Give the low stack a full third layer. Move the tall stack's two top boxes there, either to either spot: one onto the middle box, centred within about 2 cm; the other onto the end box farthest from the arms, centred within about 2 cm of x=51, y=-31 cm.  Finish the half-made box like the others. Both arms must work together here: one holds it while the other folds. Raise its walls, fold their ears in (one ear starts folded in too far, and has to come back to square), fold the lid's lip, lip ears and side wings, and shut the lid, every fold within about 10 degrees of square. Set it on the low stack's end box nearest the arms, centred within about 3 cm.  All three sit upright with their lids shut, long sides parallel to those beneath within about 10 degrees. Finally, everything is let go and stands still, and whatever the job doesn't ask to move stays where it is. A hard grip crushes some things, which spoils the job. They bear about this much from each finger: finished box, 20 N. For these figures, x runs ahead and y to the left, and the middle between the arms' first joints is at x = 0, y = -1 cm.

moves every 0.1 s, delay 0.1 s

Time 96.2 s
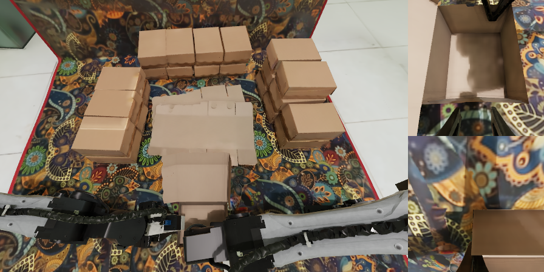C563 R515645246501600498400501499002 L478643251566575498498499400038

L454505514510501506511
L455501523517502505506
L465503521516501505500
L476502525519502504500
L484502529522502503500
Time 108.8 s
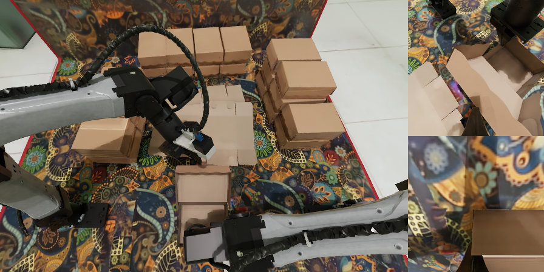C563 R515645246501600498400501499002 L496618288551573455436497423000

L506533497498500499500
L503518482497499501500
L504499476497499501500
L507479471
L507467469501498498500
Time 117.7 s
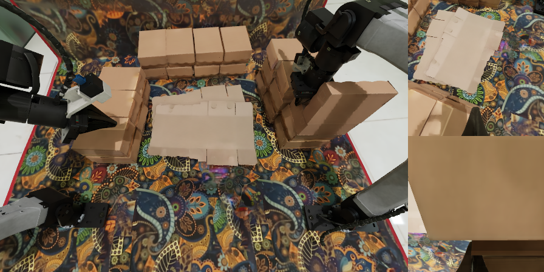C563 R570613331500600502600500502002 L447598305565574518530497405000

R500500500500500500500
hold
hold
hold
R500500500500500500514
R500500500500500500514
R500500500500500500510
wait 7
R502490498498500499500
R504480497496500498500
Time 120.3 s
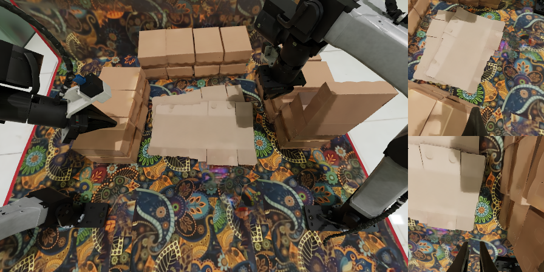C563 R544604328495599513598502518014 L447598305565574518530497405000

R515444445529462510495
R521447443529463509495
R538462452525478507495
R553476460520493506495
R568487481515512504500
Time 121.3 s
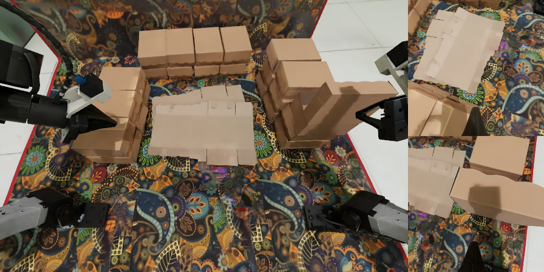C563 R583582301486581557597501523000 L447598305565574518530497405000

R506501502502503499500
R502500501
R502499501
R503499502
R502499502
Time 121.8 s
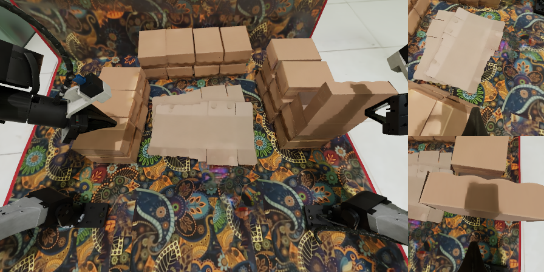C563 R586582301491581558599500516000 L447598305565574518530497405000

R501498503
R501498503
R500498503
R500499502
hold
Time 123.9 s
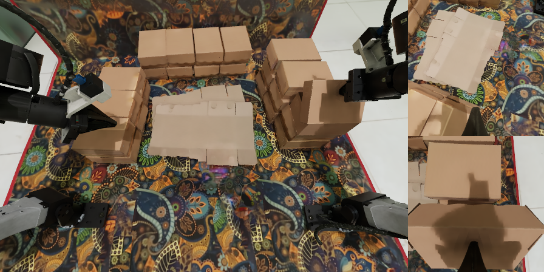C563 R588594326499584554600498505000 L447598305565574518530497405000

R496515510498499502500
R496514508498498501500
R497515505497498501500
R498514503496498501500
R498510503497498501500
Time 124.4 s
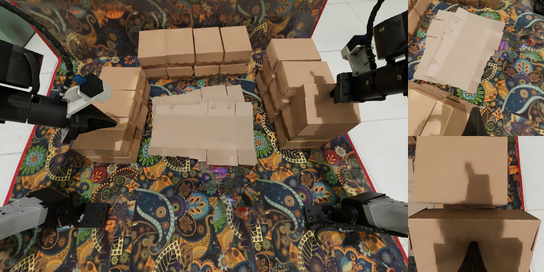C563 R587600329499585552600498504000 L447598305565574518530497405000

R497510502497498501500
R497511501497498501500
R497512500496498501500
R498512500496499501500
R498509500497499501500
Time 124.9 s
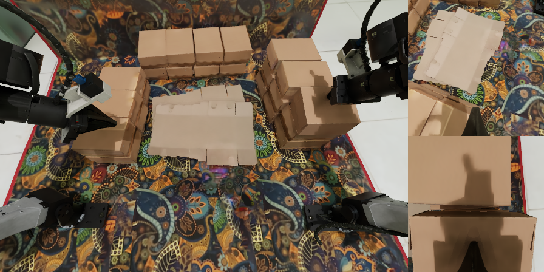C563 R588603329500586550600498504000 L447598305565574518530497405000

R497506499
R497504499
R497503499
R498503499
R498503499
R498503499
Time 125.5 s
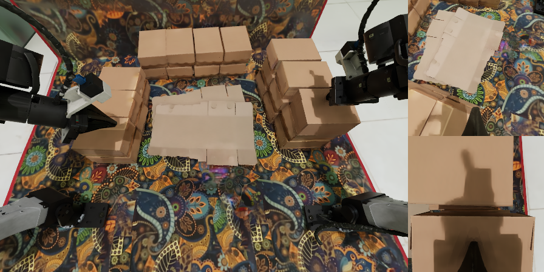C563 R587605329499587550600498504000 L447598305565574518530497405000

R498503499
R499502499
hold
hold
hold
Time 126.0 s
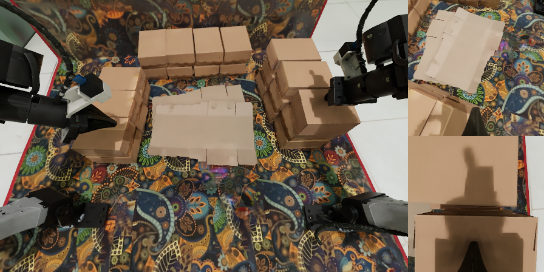C563 R587605329498587549600499505000 L447598305565574518530497405000

hold
R501503499
R501504499
R500505500
R500503501
R500501502
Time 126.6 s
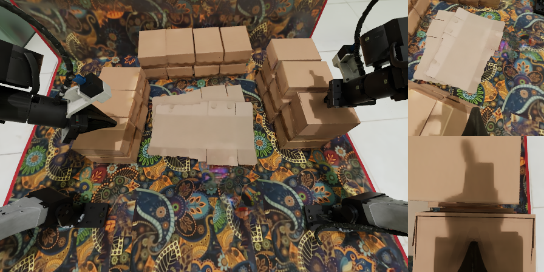C563 R587607329499588547600499505000 L447598305565574518530497405000

R499499503
R499498503
R499498503
R499498503
R500498502
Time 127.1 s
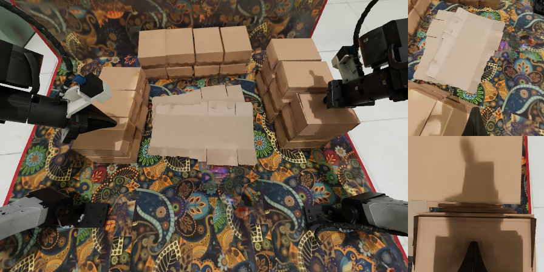C563 R587607329499588547600499505000 L447598305565574518530497405000

hold
hold
hold
hold
R500484497501499500512 L500500500500500500518
R500470493501499500512 L500500500500500500518
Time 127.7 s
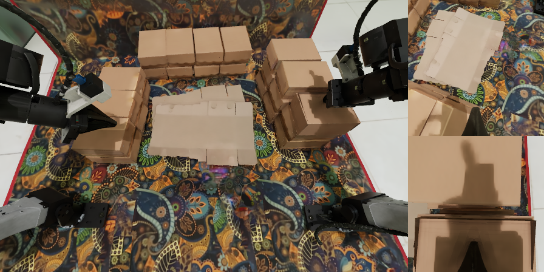C563 R587607329498588548600499505001 L447598305565574518530497405003

R500459492501499500509 L500500500500500500511
R500459485504496501521 L500500500500500500520
R500469475504494500521 L500500500500500500520
R500479467504492500531 L500500500500500500529
R500480467506490501521 L500500500500500500519
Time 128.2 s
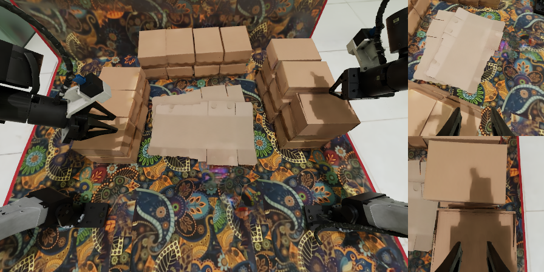C563 R587594326496584554600500508036 L447598305565574518530497405041

R499489477503492500511 L500500500500500500510
R498495479502492500521 L500500500500500500519
R497497482501493500521 L500500500500500500519
R498496481502493500511 L500500500500500500510
R498495485502495500500
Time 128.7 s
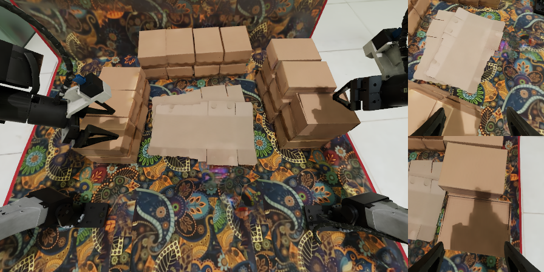C563 R588589318491580560599499516071 L447598305565574518530497405073

R498496487501495500521 L500500500500500500519
R498499489500496500521 L500500500500500500519
R497499489500495500511 L500500500500500500510
R498498488501496501500
R498497488501496501500
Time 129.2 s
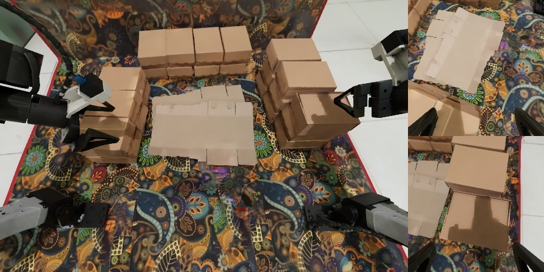C563 R588587315488577563598499521091 L447598305565574518530497405092

R498497488501496501500
R498498490500496500500
R498500493499497500500
R498502495
R498502496
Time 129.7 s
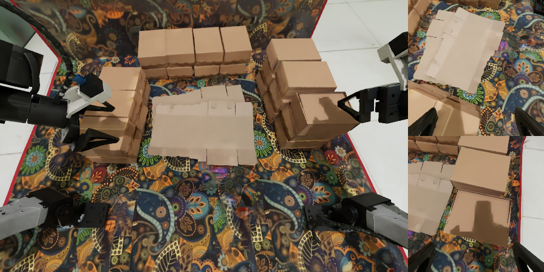C563 R587585312485575564597498524091 L447598305565574518530497405092

R499502497
R499502497
R499501497
R499501498
hold
hold
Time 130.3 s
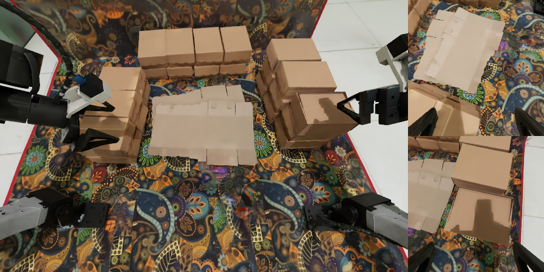C563 R587586311484576563597499525091 L447598305565574518530497405092

hold
hold
hold
hold
hold
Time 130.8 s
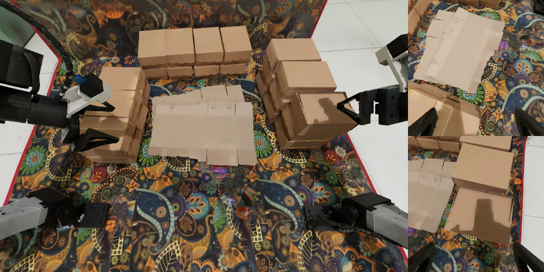C563 R587586311484576563597499525091 L447598305565574518530497405092

hold
hold
hold
hold
hold
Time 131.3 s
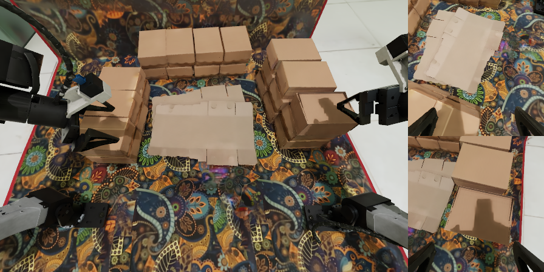C563 R587586311484576563597499525091 L447598305565574518530497405092

hold
hold
hold
hold
hold
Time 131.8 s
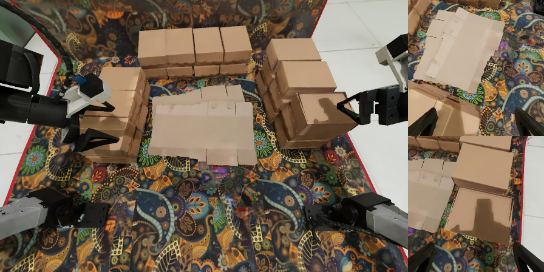C563 R587586311484576563597499525091 L447598305565574518530497405092

done
